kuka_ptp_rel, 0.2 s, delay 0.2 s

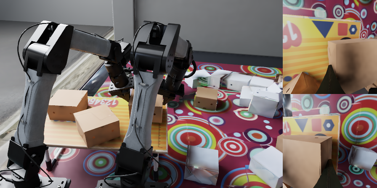R joints -21 113 85 -56 -17 -19, 385 -241 69, 21 24 -95, 0 -97 -24, 0. L joints -29 117 90 -46 9 -27, 387 -99 74, 18 -29 -94, -8 -96 28, 0. Camera -430 -195 579, 86 5 -50, 6 -100 0

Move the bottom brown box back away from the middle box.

R: PTP_REL {A1 -0.65, A2 0.06, A3 0.42, A4 -0.40, A5 -0.02, A6 -0.65}
L: PTP_REL {A1 0.41, A2 -0.55, A3 -0.63, A4 -0.02, A5 -0.02, A6 0.63}
